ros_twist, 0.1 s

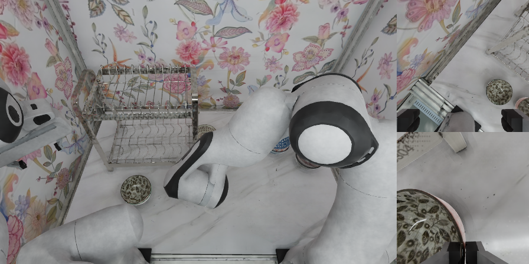R 265 79 64, 7 32 -94, -28 -90 -33, 5. L 201 470 386, 0 0 -100, 64 -77 0, 78. Camera -129 54 880, 64 0 -77, 0 -100 0

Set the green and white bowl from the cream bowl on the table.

right_twist: {linear: {x: 0.001, y: 0.004, z: 0.002}, angular: {x: 0.00, y: 0.00, z: 0.00}}
right_gripper: {position: 0.000}
left_twist: {linear: {x: 0.000, y: 0.000, z: 0.000}, angular: {x: 0.00, y: 0.00, z: 0.00}}
left_gripper: {position: 0.078}
